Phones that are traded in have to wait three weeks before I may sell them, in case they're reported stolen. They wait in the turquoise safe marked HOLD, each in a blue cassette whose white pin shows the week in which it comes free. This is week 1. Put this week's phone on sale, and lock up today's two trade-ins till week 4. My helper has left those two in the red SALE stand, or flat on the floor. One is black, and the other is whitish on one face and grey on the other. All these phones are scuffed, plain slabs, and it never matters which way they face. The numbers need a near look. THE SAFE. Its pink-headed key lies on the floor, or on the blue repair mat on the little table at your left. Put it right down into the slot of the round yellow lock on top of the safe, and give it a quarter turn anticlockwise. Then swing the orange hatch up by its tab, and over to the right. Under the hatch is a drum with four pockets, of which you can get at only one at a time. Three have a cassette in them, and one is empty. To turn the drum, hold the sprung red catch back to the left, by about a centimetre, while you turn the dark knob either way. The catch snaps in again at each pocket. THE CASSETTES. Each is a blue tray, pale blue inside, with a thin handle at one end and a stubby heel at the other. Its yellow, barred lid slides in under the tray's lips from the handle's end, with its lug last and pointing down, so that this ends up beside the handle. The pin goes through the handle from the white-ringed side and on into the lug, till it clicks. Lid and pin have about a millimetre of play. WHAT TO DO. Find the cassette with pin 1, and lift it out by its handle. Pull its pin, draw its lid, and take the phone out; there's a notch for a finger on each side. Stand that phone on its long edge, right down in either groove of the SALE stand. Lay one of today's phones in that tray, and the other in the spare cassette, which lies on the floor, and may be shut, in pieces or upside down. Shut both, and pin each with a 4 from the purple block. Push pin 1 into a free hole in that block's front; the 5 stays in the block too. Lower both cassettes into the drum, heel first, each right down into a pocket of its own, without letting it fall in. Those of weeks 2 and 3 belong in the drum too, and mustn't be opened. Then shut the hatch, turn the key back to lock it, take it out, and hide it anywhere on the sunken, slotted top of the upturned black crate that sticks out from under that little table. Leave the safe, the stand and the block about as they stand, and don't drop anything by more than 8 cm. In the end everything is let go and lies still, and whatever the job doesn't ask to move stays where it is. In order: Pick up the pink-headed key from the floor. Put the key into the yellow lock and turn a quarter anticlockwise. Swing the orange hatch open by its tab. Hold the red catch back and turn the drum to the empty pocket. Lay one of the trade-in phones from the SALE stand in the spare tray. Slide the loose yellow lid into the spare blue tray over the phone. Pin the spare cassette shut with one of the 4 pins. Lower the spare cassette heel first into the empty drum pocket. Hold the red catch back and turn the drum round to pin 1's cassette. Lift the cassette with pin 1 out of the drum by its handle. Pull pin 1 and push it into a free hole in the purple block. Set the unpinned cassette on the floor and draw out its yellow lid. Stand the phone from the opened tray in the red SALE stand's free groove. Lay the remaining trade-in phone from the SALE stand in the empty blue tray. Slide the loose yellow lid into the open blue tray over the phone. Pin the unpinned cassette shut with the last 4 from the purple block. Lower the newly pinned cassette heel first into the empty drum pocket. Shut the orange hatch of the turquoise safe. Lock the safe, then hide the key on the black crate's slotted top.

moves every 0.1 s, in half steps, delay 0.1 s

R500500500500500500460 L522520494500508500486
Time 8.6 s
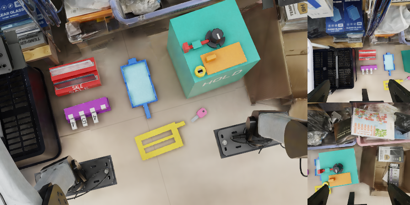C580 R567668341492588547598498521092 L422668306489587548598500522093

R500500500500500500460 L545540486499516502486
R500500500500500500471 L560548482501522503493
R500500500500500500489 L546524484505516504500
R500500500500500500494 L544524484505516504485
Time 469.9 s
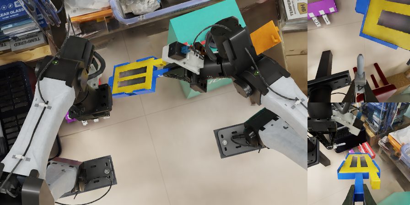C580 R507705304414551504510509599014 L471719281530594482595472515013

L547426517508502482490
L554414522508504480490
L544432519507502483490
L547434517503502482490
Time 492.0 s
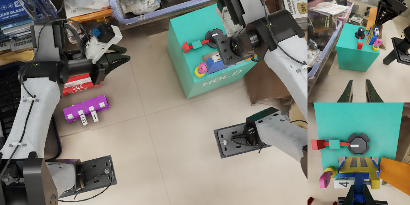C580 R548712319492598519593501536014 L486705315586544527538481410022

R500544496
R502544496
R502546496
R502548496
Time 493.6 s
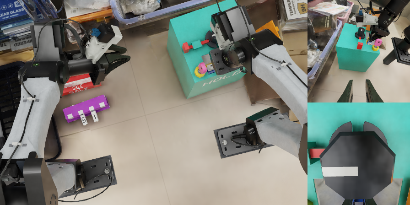C580 R547734319492598519594501535014 L486705315586544527538481410022

R500518500
R500512500
R500508500
R500506500
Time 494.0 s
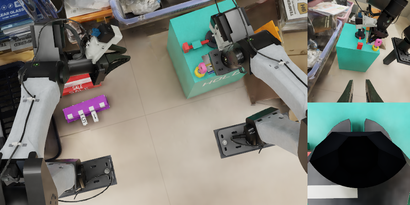C580 R547735319492598519594501535014 L486705315586544527538481410022

R500506500
R501504498
hold
hold
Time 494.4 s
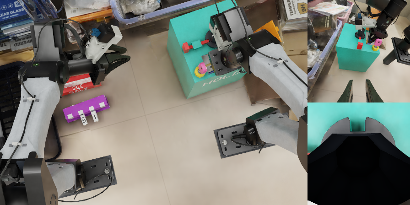C580 R547736319492598518594501535014 L486705315586544527538481410022

hold
R500500500501500498517
R500500500501500498517
R500500500501500498514
hold
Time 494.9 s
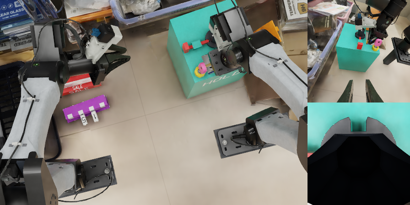C580 R547736319492598518593501535029 L486705315586544527538481410022

hold
hold
hold
hold
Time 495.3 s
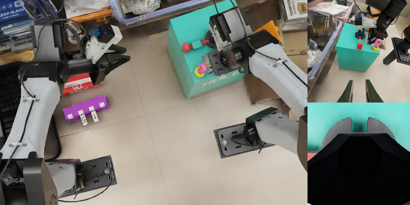C580 R547736319493598518593500536030 L486705315586544527538481410022

hold
hold
R498494499 L519522491510502498500
R498488499 L536544480519504497500
R498482499 L542564461512506496500
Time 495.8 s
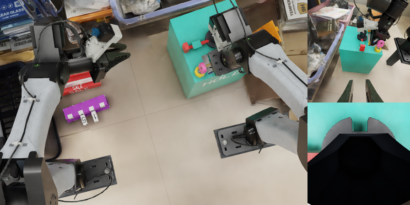C580 R547736319493598518593500536030 L486705317586541530538488408022

R499472502 L548572448506504496500
R497462503501500503500 L547570455512502498500
R495460507 L543572455507500499500
R494438508 L523558466493498501500
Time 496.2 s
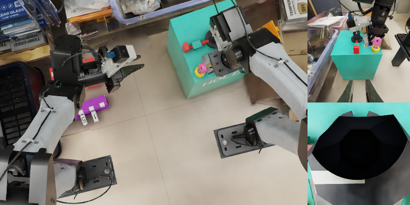C580 R548734318494599516593500536030 L495713312589532531532503405022

R494416508 L507546479484494502500
R493430512507500505500 L500526489490494502500
R502428520510500506495 L501522487492496503500
R515426515507500505495 L500524485492498503500
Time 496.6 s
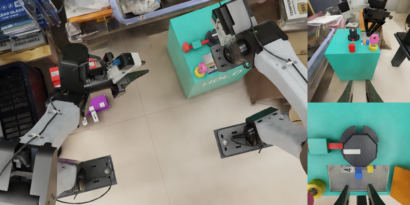C580 R548725318494599516593500536029 L497716310589532532533502406022

R518424518508500506500 L501522487492498503500
R526420526512500507487 L500516489495498502500
R538422524510498506487 L500510496
R541418526512498507493 L499506497
